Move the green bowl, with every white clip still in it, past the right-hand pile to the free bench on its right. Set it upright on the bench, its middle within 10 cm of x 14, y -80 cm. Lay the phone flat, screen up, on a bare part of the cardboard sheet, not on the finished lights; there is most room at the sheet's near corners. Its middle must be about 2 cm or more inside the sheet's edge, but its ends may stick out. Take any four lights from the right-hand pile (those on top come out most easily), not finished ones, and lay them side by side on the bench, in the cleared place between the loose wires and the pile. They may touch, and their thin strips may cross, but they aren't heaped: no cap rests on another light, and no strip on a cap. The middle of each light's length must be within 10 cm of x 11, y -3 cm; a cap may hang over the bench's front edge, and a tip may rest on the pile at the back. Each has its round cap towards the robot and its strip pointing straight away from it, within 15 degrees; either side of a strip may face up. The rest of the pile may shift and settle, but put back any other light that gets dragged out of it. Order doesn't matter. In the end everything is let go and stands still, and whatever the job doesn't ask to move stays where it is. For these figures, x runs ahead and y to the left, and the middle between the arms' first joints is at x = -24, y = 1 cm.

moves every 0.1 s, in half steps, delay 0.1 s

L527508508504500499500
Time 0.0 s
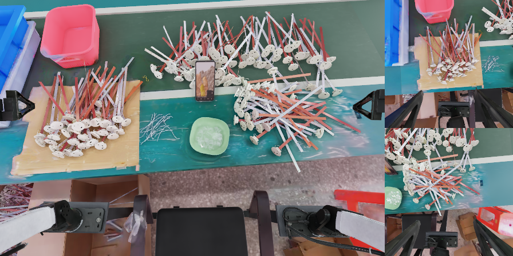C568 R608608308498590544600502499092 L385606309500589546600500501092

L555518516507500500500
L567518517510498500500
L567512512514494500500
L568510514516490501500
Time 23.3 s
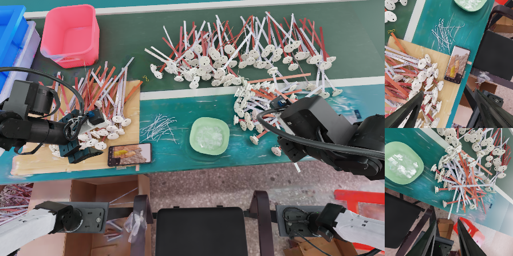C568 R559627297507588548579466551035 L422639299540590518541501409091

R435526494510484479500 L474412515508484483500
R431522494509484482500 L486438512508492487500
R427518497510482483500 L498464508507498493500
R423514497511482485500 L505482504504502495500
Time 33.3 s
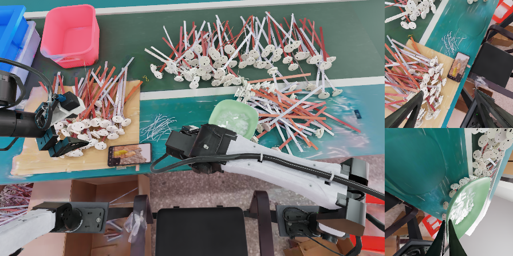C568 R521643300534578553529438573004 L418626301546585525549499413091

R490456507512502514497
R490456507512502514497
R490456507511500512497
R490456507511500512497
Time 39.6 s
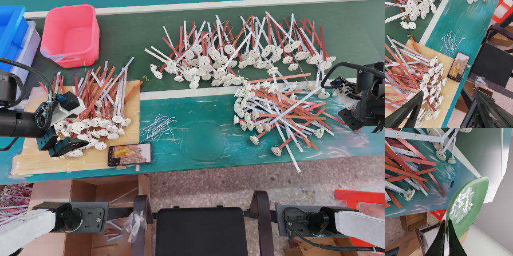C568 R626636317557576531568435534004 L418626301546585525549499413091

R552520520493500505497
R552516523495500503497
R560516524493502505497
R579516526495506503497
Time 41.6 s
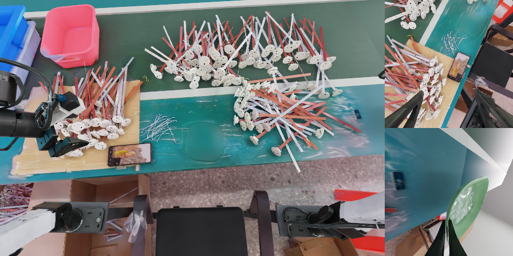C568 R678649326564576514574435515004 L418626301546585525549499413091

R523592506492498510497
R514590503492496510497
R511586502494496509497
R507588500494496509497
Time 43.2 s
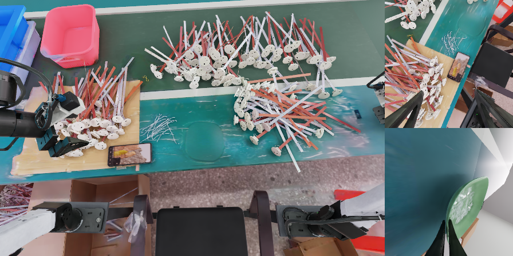C568 R685668330565575513574434513004 L418626301546585525549499413091

R492550488492496510497
R492550488492496510497
R492550491492496510497
R493550490492496510497
R493550490492496510497
R493548490492496510497
R492548491494496509497
R492548491494496509497
R493548490492496510497
R493548490492496510497
R493548490494496509497
R492548491494496509497
R492548491492496510497
R493548490492496510497
R493546490494496509497
R492546491494496509497
R492548491492496510497
R493546490492496510497
R493546490494496509497
R493546490494496509497
R492548491492496510497
R493548490492496510497
R492548491494496509497
R493546490494496509497
R493548490492496510497
R493546490492496510497
R492546491494496509497
R492546491494496509497
R492546491492496510497
R493548490492496510497
R493546490494496509497
R493546490494496509497
R492546491492496510497
R492548491492496510497
R492546491494496509497
R493546490494496509497
R493546490492496510497
R492546491492496510497
R492546491494496509497
R492546491494496509497
R492546491492496510497
R493546490492496510497
R493546490494496509497
R492546491494496509497
R492546491492496510497
R492546491492496510497
R493546490494496509497
R493546490494496509497
R492552488492496510497
R492558488492496510497
R492560488492496510497
R491566487492496510497
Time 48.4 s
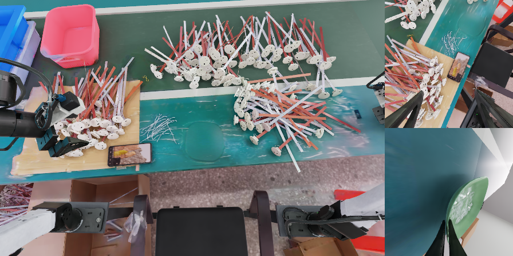C568 R685668330565575513574434513004 L418626301546585525549499413091

R491568487492496510497
R491564487492496510497
R491566487492496510497
R493566486494496509497
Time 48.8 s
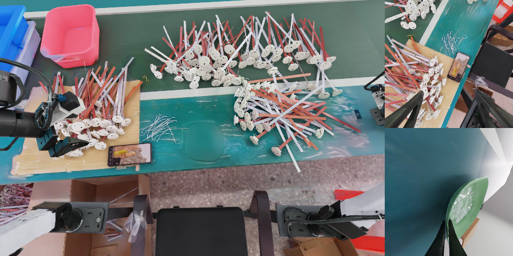C568 R685671329565575513574434513004 L418626301546585525549499413091

R493564486492496510497
R490560485492494510497
R491554487492494510497
R489550488492494510497
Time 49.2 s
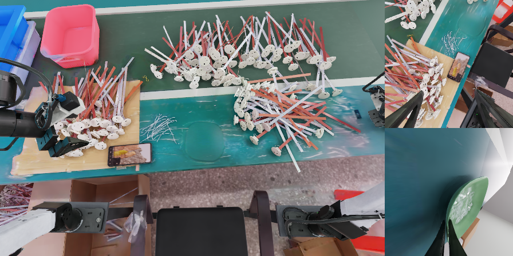C568 R686673329565575513574434513004 L418626301546585525549499413091

R490548490492496510497
R490548490492496510497
R490548490494496509497
R490546490492496510497
R490548490492496510497
R490546490494496509497
R490548490494496509497
R490548490492496510497
R490548490492496510497
R490546490494496509497
R490546490494496509497
R490548490492496510497
R490548490492496510497
R490546490494496509497
R490546490494496509497
R490548490492496510497
R490548490492496510497
R490548490492496510497
R490546490494496509497
R490546490494496509497
R490548490492496510497
R490548490492496510497
R494524495496498505524
R498500501500500500524
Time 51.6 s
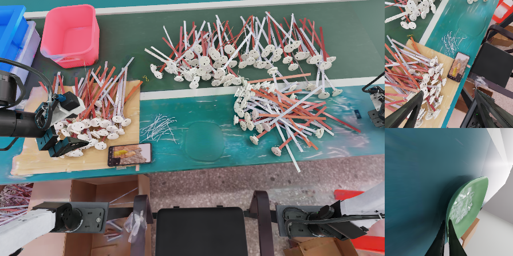C568 R686673329565575513574434513007 L418626301546585525549499413091

R500502500500500500516
hold
R497504502
R495504503
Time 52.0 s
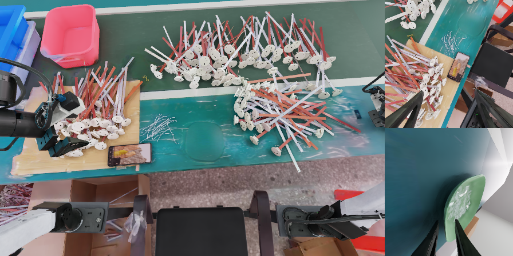C568 R686673329566574512573433513026 L418626301546585525549499413091

R495504503
R495504503
R495504503
R495504503
R495506503
R495506503
R495504503
R495506503
R495504503
R495504503
R495504503
R495506503
R495504503
R497504502
R495506503
R495504503
R497504502
R497504502
R495504503
R497504502
R497504502
R480476502506498498500
R464448501511498495500
R443416495517498493500
R426400498520498491500
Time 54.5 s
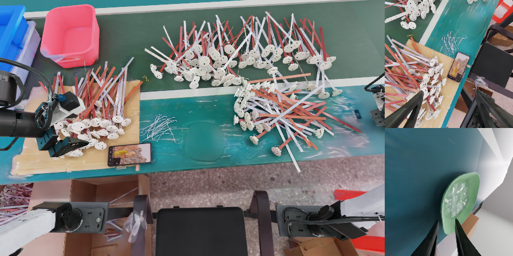C568 R684667328567573515572431510026 L418626301546585525549499413091

R414432491512494499500
R410468486503492508500
R410498482497490514500
R407510484495486518500
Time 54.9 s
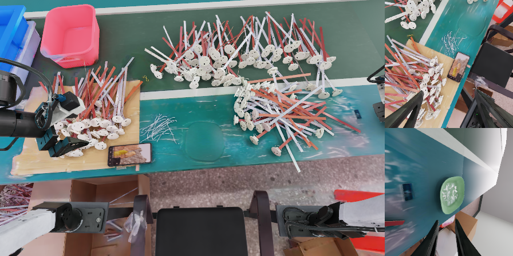C568 R671653327567570523571430508026 L418626301546585525549499413091

R404508488498484521500
R404506491499484523500
R431510494500488517500
R429512496498488518500
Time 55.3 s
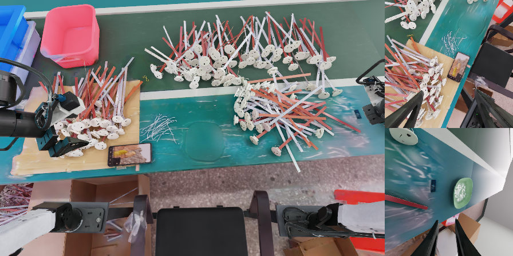C568 R657650325560576527575436514026 L418626301546585525549499413091

R418516491495486521500
R403514489496482522500
R428512494500486517500
R429512493498488518500
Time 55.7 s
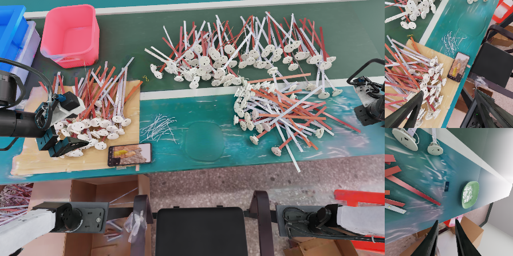C568 R646649324552580530579442520026 L418626301546585525549499413091

R420516487493486522500
R403512487494484523500
R428510494498488518500
R428510494499488520500
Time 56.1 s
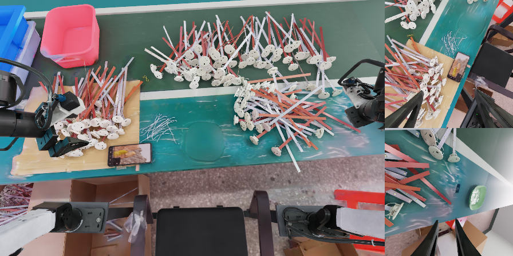C568 R635648323543585531582449526026 L418626301546585525549499413091

R420514487495486521500
R403512487494482523500
R428512491496488519500
R430512490495488521500
